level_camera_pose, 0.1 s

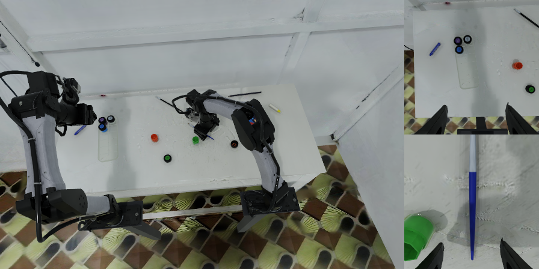R 3 938 514, 2 100 -2, 59 1 81, 63. L -418 663 430, 0 89 45, 100 -3 5, 64. Camera 959, -2 88 48, 100 2 0
R501734379502600498559501581063 L396666357500589545600497505064

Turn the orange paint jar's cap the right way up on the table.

R504726377501600499565500576064 L407671360512586550599494486064
